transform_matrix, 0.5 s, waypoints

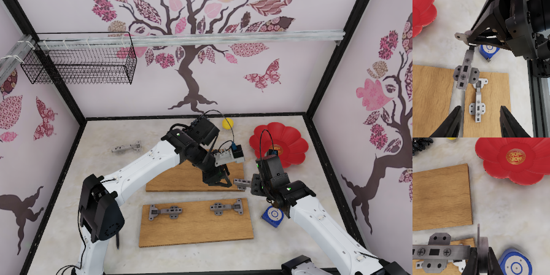R 287 -241 154, 62 -1 -79, -14 -99 -9, 11. L 280 -117 198, -13 -65 -75, -98 -3 19, 43. Camera -115 -47 891, 63 -1 -77, -2 -100 -1
right matrix: 0.774 -0.139 0.617 0.287 -0.167 -0.986 -0.012 -0.241 0.610 -0.094 -0.787 0.154; gripper: 0.011
left matrix: 0.146 -0.981 -0.129 0.280 -0.760 -0.027 -0.650 -0.117 0.634 0.193 -0.749 0.198; gripper: 0.043

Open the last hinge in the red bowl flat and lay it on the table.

right matrix: 0.779 -0.021 0.627 0.271 -0.121 -0.986 0.117 -0.217 0.616 -0.167 -0.770 0.165; gripper: 0.000
left matrix: 0.148 -0.980 -0.133 0.279 -0.761 -0.027 -0.649 -0.117 0.632 0.197 -0.749 0.198; gripper: 0.044
